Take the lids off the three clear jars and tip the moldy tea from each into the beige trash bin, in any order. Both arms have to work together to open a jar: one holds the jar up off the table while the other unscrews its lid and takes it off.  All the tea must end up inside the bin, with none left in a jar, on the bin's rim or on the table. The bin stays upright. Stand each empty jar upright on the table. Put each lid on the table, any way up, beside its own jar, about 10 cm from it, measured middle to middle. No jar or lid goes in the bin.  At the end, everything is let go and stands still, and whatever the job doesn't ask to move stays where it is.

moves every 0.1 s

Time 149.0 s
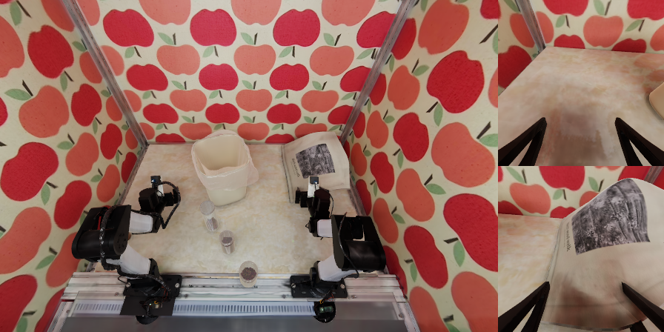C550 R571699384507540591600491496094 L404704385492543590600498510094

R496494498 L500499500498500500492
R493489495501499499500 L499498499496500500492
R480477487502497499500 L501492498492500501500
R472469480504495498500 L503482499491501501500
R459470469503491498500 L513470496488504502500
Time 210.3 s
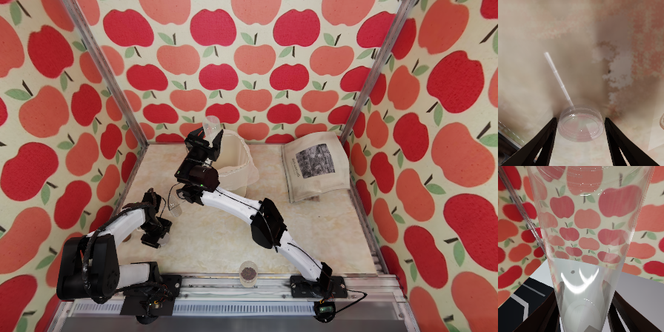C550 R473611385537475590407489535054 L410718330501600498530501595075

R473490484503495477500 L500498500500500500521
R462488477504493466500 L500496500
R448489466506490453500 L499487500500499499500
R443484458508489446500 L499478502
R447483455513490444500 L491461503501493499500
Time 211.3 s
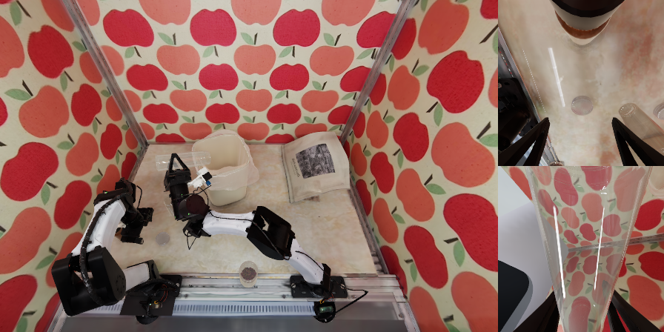C550 R437626367470457585452584526054 L399698330501600500507500600086

R464533461528491445500 L494483490498493498500
R469537461530490447500 L498489495500496499500
R477541463533488450500 L501493499
R482544464534487453500 L500493501
R488546467536485457500 L499493502
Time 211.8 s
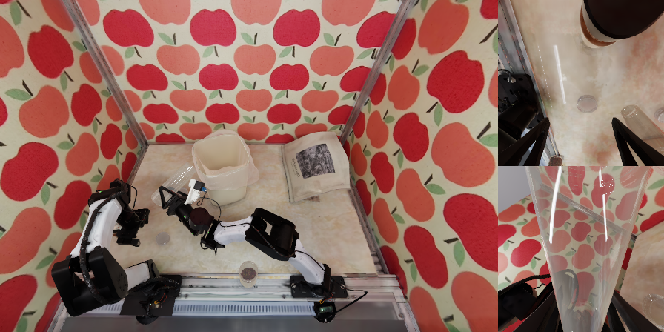C550 R425658353426477563519583552054 L398696326502600496502504600086

R494546471538483460500 L499493503503499500500
R500547476540481464500 L499493503503499500500
R503549477541479467500 L499493503503499500500
R506550477542476471500 L499493504503499500500
R507556477542473474500 L499493504503499500500
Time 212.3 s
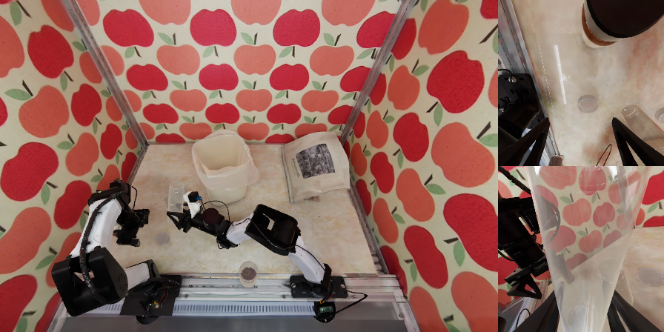C550 R426683346406500535532540586054 L398696326502600496502504600086

R508557480538474480500 L499493504503499500500
R508556482533476484500 L499493504503499500500
R506541484525482492500 L499493504503499500500
R502526486519486498500 L499494504503499500500
R500514490514492502500 L500496502
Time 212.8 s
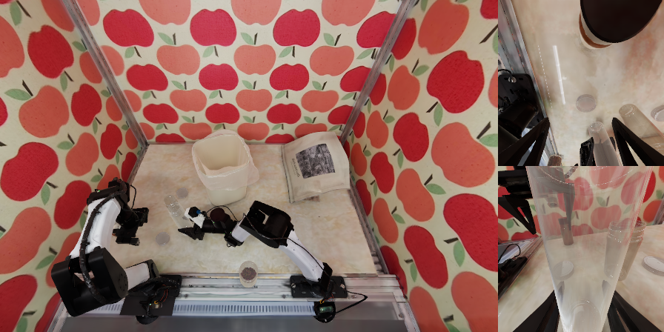C550 R430705342402515512513509599054 L397694327502600497501503600086

R499506495510496505500 L501498501
R499506498507498504500 L501498501
R499507500504500503500
R498507501503500502500
R498507501
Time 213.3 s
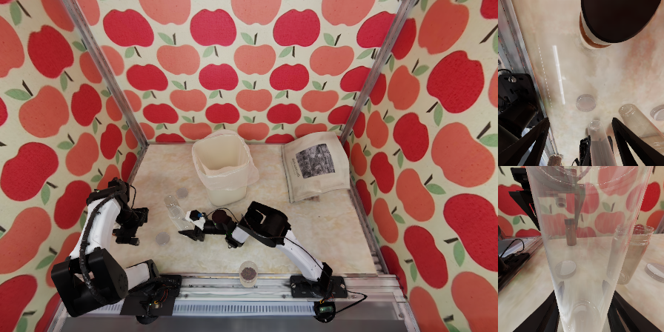C550 R430705340401510509509503600054 L397694327502600497501503600086

R498507502
R498507502
R498507502
R498507502
R498507502
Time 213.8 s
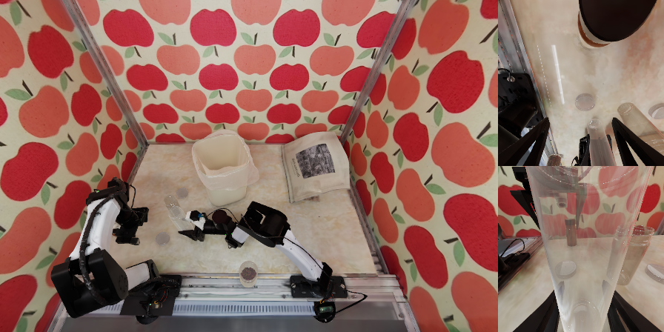C550 R430705340401509509509502600054 L398694327502600498501502600086

R498507502
R499506501
R500506501
R500506501
R500506501
R500506501
R500506501
R500506501
R500506501
R500506500
R501506500
R501506500
R501506500
R501506500
R501506500
R501506500
R501506500
R501506500
R501503501499501498540 L500501500500500500508
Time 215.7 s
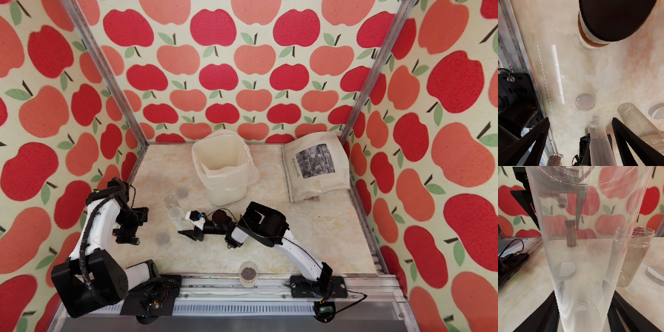C550 R429705340401508509509501600054 L398694327502600498501502600086

R501501501499501498540 L500500500500500500508
R501489500500501500523 L500501500500500500505
R500471500503500505500
R505463500503500506500
R510457500502500507500
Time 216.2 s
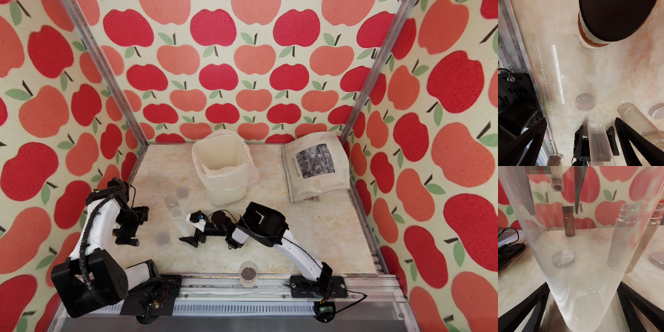C550 R430712341402517510510503599093 L398694327502600498501502600094

R518451498502500507500
R523444500503499509500
R526436502499501509500 L502498506504505501500
R526430504496502509500 L503495513508509501500
R523428499486505505500 L509487526517520503500
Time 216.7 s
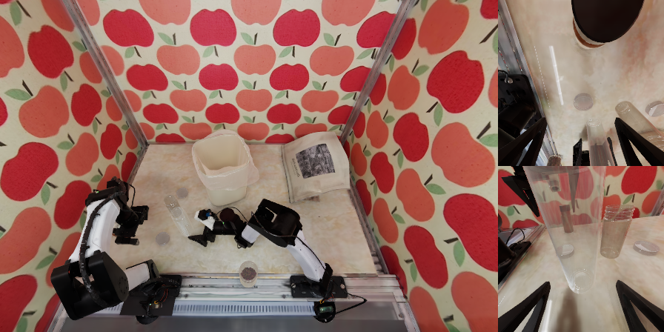C550 R441708340404524512515508599093 L398693328502600501503499600094

R520430497477508501500 L515481537523530504500
R519436491467513497500 L525472547530542506500
R520444487461517493500 L532465553535548507500
R523453478456520489500 L541461553537553509500
R523459469454521487500 L547458550539555510500
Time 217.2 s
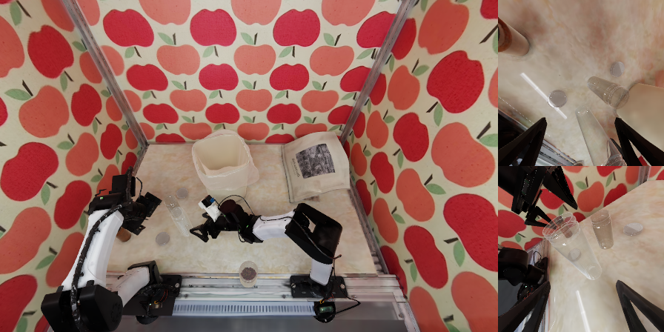C550 R450691337410540516533540585093 L407684341504594533548470582094

R525460463455523485500 L555459543539557511500
R527456460458525485500 L560461537539557511500
R536459456461527483500 L566466527538558511500
R543464453463528481500 L570469520538558511500
R553473453466529476500 L574471509540558511500
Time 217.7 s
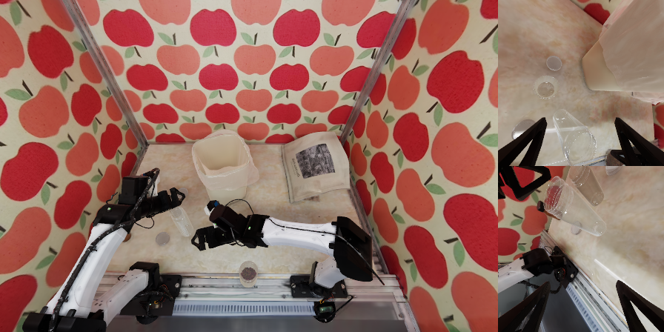C550 R462683316433573508570560540093 L432671351533573560590456505094

R560480453469530472500 L577472501541558510500
R570489456474532466500 L577476490543558508500
R578495458478532462500 L577478483544558506500
R579497466484530461500 L574484472545557504500
R575499473489528461500 L573486463547558501500
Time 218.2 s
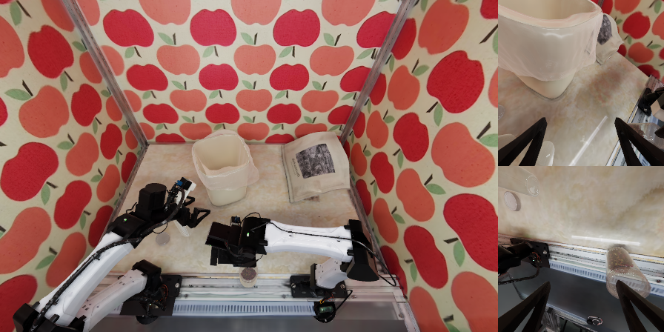C550 R488683298478598498598522499093 L460669342569554549567478429094

R559498482494522469500 L563489459545553498500
R545494488498517478500 L554489458543548495500
R525489495500512490500 L539488466535537494500
R510487499501508499500 L529487473529528493500
R500487501502505504500 L518485484521518493500
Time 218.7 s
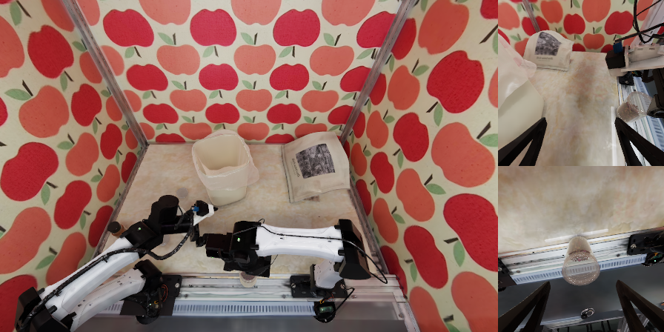C550 R503685294508600495598491484093 L475671329588540526524509403094

R496487502502503506500 L512487491515512494500
R494487502502503507500 L508488495510507495500
R493487501502502507500 L507491496507506495500
R493487501502502507500 L506492496506505496500
R492487502502502508500 L506493496505504496500
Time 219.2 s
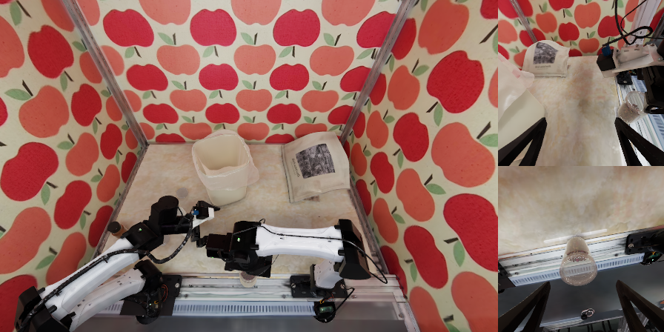C550 R503685294509599495598490483093 L477669328590536524520515403094

R492488501502502508500 L505494497505504496500
R492488501502502508500 L505494497505504496500
R492488501502502508500 L505494497504504496500
R492488501501502508500 L505495496504504497500
R492488501501502508500 L505495496504504497500
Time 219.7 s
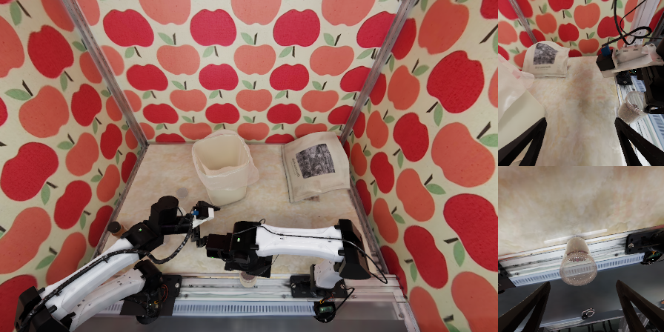C550 R503685294509599495598490482093 L477669328590536524519515403094

R492488501501501508500 L505495497504504497500
R492488501501501508500 L505495497504503497500
R492488501501501507500 L505495497504503497500
R492488501501501507500 L505495497504503497500
R493489501501501507500 L505495497504503497500
R494490501501501507500 L505495497504503497500
R495491501501501506500 L504495498503503497500
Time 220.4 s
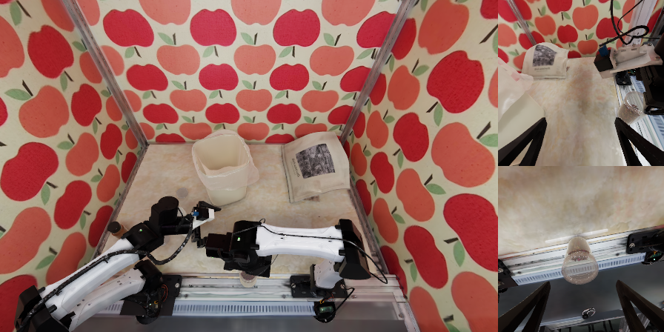C550 R503684294508600495598491482093 L477669327591535523518516403094

R495491501501501506500 L502496499503502498500
R495491501501501506500 L502497499502502498500
R495491501501501506500
R495491501501501506500
R495491501501501506500
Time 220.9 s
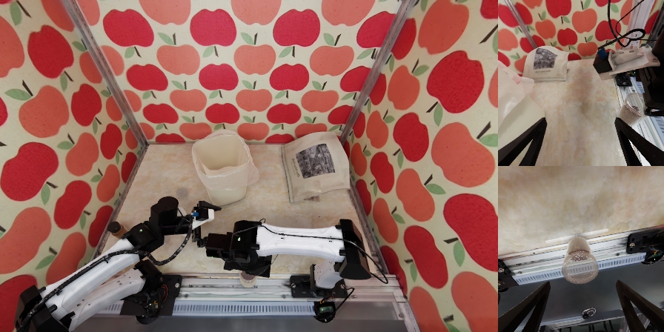C550 R502684294507600495598492482093 L478668327592533523517518403094

R495491501501501506500
R495494501501501504500
R497497501
hold
hold
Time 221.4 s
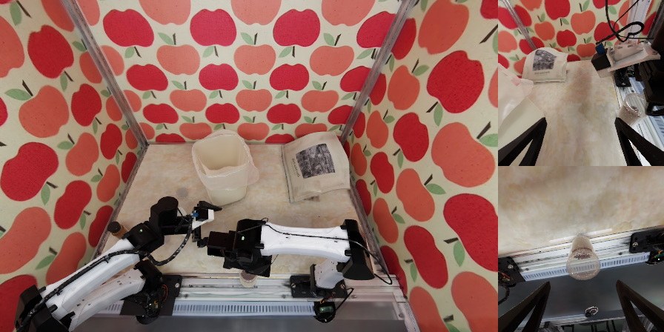C550 R502682294503600496598496480093 L478668327592532522516518403094

hold
R499504500500499501493
R499508500500499501493
R501516500500499500495
R504525499
R506531499
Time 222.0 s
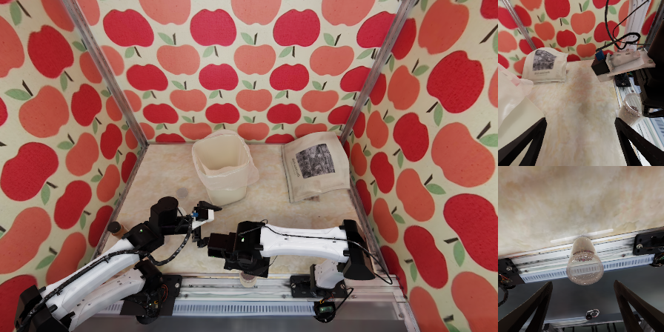C550 R501685294502600496598497480086 L478668327592532522516518403094

R505532499
R504525499
R502519499
R501511500
R502508500
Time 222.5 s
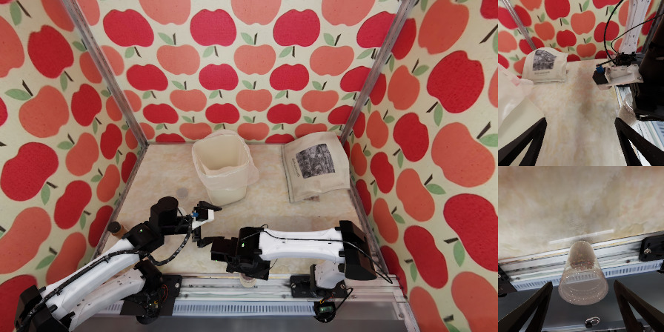C550 R502693294502600496598497480086 L478668327592532522516518403094

R503506499
R505506499
R506506499
R506505499
R506505499
R506505499
R506505499
R506505499
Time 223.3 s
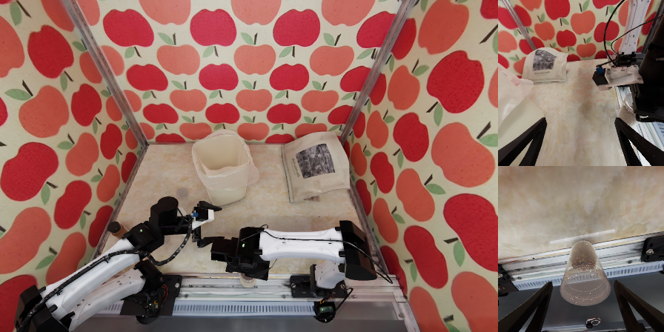C550 R502693294501600496598498480086 L478668327592532522516518403094

R505505499
R504503499
R502502499
hold
hold
hold
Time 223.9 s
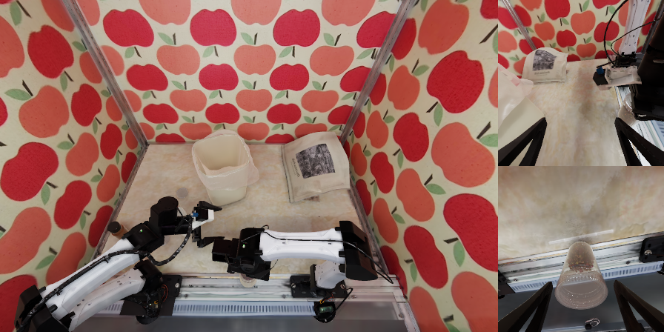C550 R503694294502600496598497481086 L478668327592532522516518403094

R500501500500500500466
R500500500500500500466
R500500500500500500482
R501501500500500500489
R501501500500500500489
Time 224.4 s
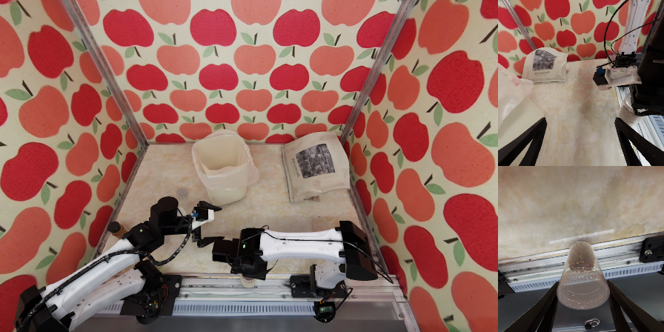C550 R503694294502600496598497481065 L478668327592532522516518403094

R500500500500500500489
R500498500
R500495500
R499485502499502501490
R498475504499504503490
R496461513497512508490
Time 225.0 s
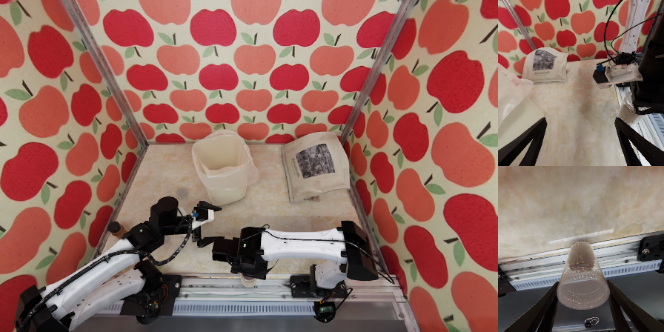C550 R503691294501600496598498480065 L478668327592532522516518403094

R495452521496520512490
R496451535495531516490
R496454542493538518490
R493459549492541520490 L501500501
R489461552492541522490 L502501501
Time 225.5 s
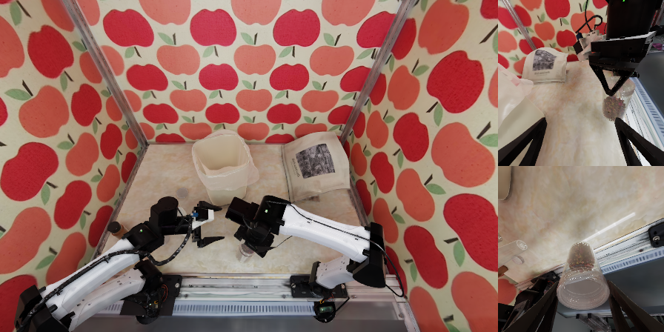C550 R502675312480598498578515440065 L478668327592532522516518403094

R484462547493535523490 L508504503
R479462543494529525490 L513505505
R478466531496519523490 L522509507
R479470522498512521490 L527508510
R482477511499505515490 L529506511502498497500
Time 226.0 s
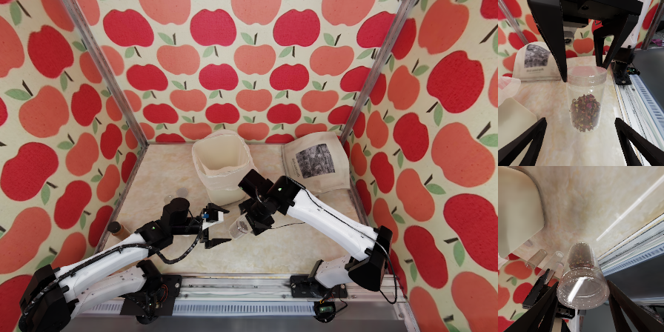C550 R500667326461592503551524417065 L485675327591536518513516402094

R485481506500502512490 L527503512503497497500
R487483504500501509490 L521496511504496495500
R488485504501501508490 L516493510504496495500
R489485505501500508490 L509490508503497495500
R490486505501500508490 L505491506502498496500
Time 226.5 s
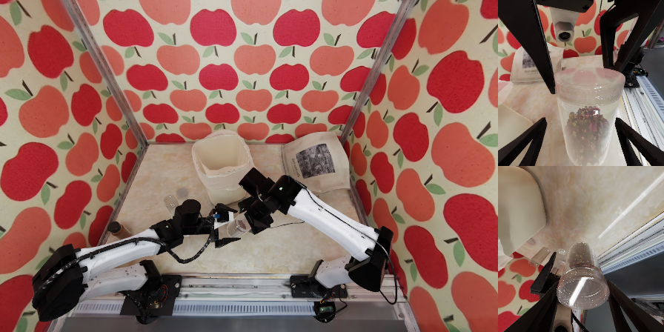C550 R499667326459591503549525416065 L491677329591535520515518403094

R490486504501500508490 L503491504502498497500
R490486504501500507490 L503493503501499497500
R490486504501500507490 L502494503
R491487504501500507490 L502494502
R491487504501500507490 L502495501
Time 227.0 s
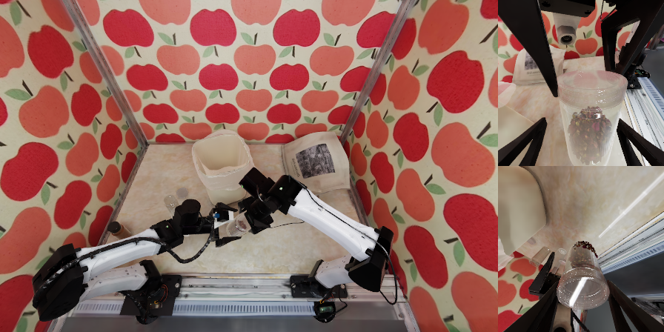C550 R498666326458591503549525416065 L492676330592534521516518403094

R491487504501500507490 L502495501
R491487504501500507490 L502495501
R491487504501500507490 L502495501
R491487504501500506490 L502495501
R493490503501500505490 L502495501
R496494502 L502495501
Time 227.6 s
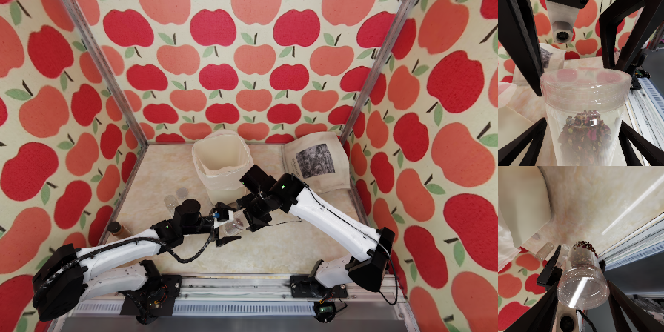C550 R496663327453588504547529417065 L492676330592534521516518403094

R498499501 L502496501
L501497501
L501497501
L501498501
L501498500
L501498500
L501497500
L501498500
L501498500
L501498500
L501497500
L501498500
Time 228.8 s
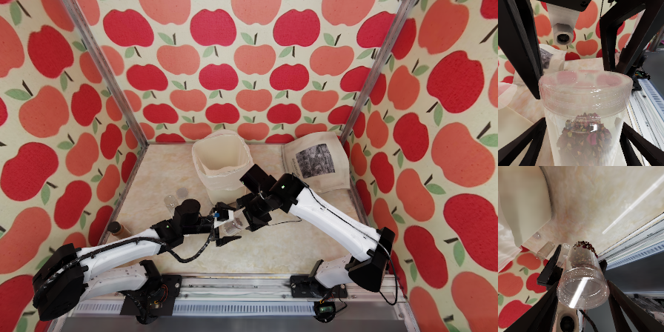C550 R496663327452588504547529417065 L492676330592533522516518403094

L498497498500500500460
L495496496500500500460
L495497496500500500475
L495497497501499500489
R502501499 L497497499501499499489
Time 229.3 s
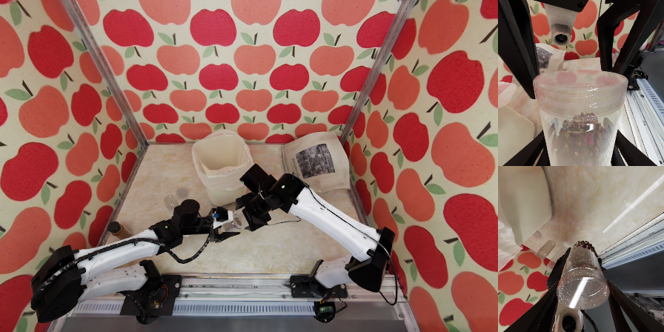C550 R495663327451587503547529417065 L491675329592533521516517403062

R503501499 L497497499501499499489
R503501500 L497497499
R503501500 L497497499
R503501500503495498490 L498497499
R503501500506490497490 L498498500
R503501500513478496490 L498498500
R503501500519467495490 L498498499
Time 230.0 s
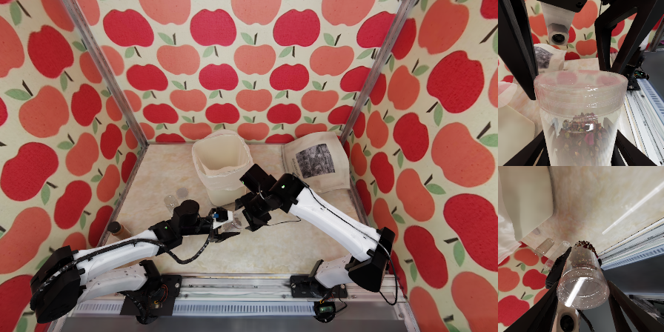C550 R495663327451587503554533423065 L491675329592533522517518403062

R503501499525455494490 L498498499
R503501499530447493490 L498498499
R503501499532442493490 L498498499
R503501499533439492490 L498498498
R504501498534438492490 L498498498
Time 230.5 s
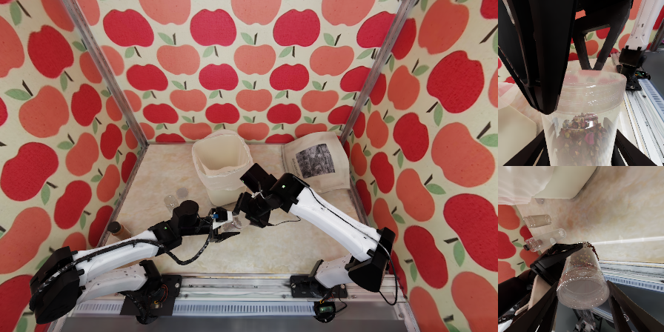C550 R495662328452588503586547480065 L491675329592532523517519403062

R505502499535437491490 L499499497
R506502498535438491490 L499500497
R507501498535439491490 L499500497
R509498498532443491490 L499500498
R510494498530448492490 L500497498
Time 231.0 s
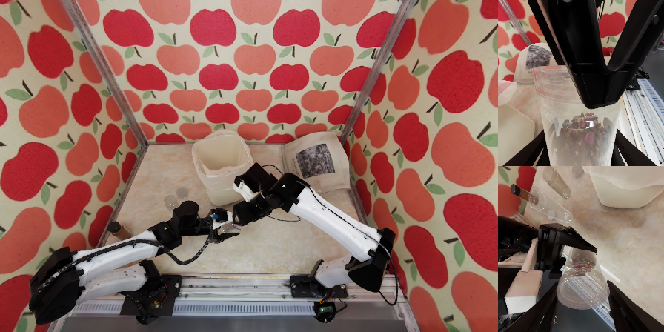C550 R495661328454589505577537552065 L491676329592533522517518403062

R512491498524459493490 L501496498
R513490498518469494490 L501496499
R511491498511480496490 L500496499
R510492498507488497490 L500496499
R507496498504493497490 L500496499
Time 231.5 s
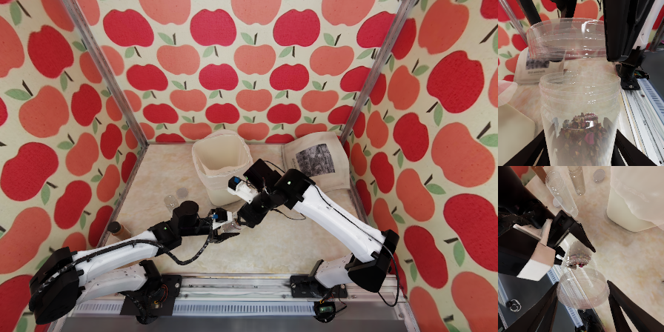C550 R498657328456590508554519582065 L491676329592533522517518403062

R505498497502495498490 L501496499
R504499498501497499490 L501497499
R503500499 L501497499
R503500499 L500496499
R502500498 L500497499
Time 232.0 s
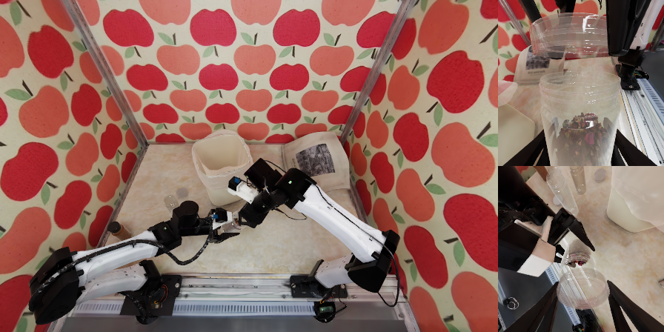C550 R498657328457590508552518583065 L491676329592533522517518403062

R502500498 L501497499
R502500498 L501497499
R502500498 L501497499
R502500498 L500497499
R502500498 L500497499
R502500498 L500497499
R501500498 L501497499
R501500499 L501497499
L500497500
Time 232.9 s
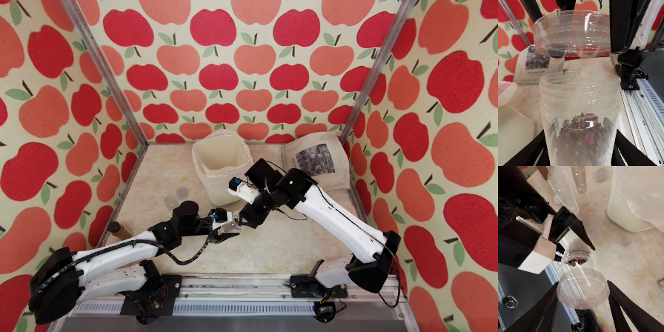C550 R499657327457590508551517584065 L491675329592533522517518403062

L500497500
L500497500
L500497500
L500497500
L500497500
L500497500
L500498500
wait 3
R506498501501502500490
R513497502501505500490
R528501507501512498490
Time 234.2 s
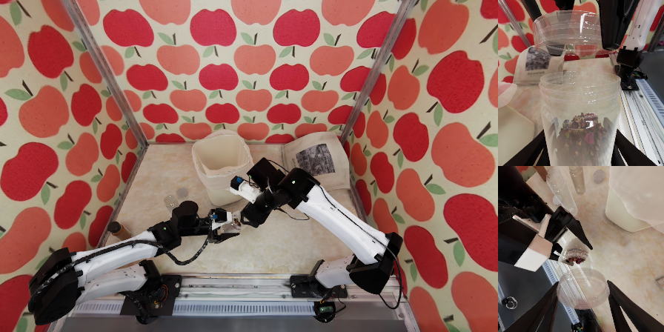C550 R501655328456589510553517583065 L491675329592533521516518403062

R540508511500518495490
R550527517497524489490 L501496504497499500490
R553542521494528485490 L502492507493497501490
R551558524491530482490 L504480516482492500490
R547566525489529480490 L505471524473487500490
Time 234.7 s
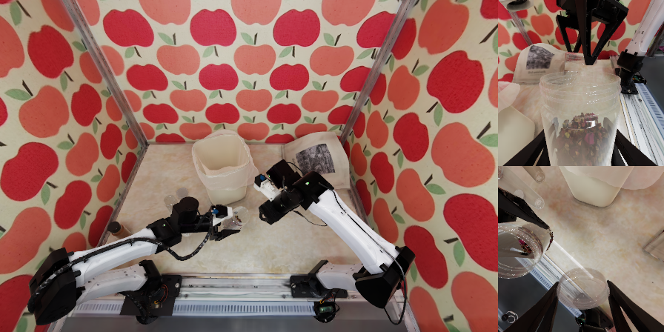C550 R520667334472595515577513562065 L492670331592534522520511403062

R541570525489528481490 L502463533460481500490
R536572526489527482490 L498462537450476501490
R533576524490526484490 L493462539444472500490
R532576523490525486490 L489466537440469500490
R529572520492523489490 L484474535438467499490
